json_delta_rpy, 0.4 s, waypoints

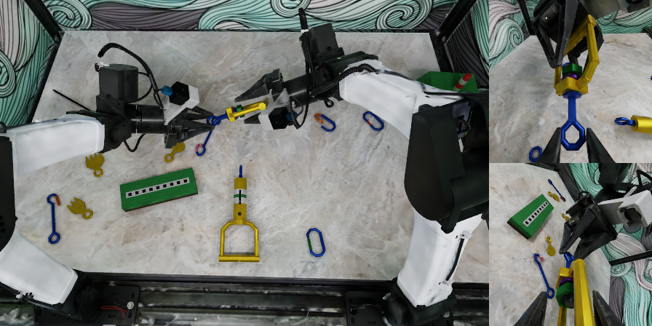R 374 -4 156, -14 92 -36, 52 38 77, 44. L 360 79 131, 19 -92 -33, -98 -17 -8, 24. Camera -2 -18 698, 42 3 -91, 2 -100 -2

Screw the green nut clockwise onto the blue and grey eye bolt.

{"right": {"position": {"x": 1.0, "y": -0.5, "z": 2.6}, "rotation": {"roll": -0.8, "pitch": -0.5, "yaw": -0.9}}, "left": {"rotation": {"roll": -0.3, "pitch": 0.1, "yaw": 0.4}, "grip": 0.00}}
